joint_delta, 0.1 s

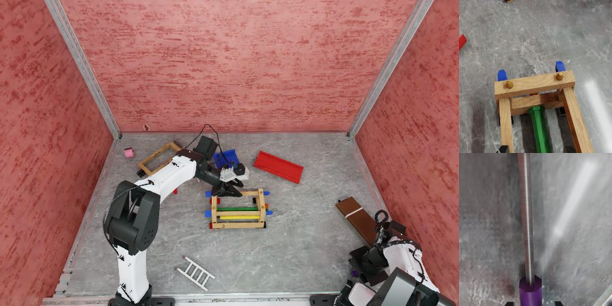R joints -38 64 26 -56 -2 32, 97 -376 21, -3 5 -100, -94 -34 1, 26. L joints -25 112 87 -43 52 64, 335 3 154, -14 -81 -57, -99 17 0, 35. Camera -101 51 885, 63 -2 -77, -1 -100 1

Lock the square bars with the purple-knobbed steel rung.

R505508489524501502499 L500500500500500500501
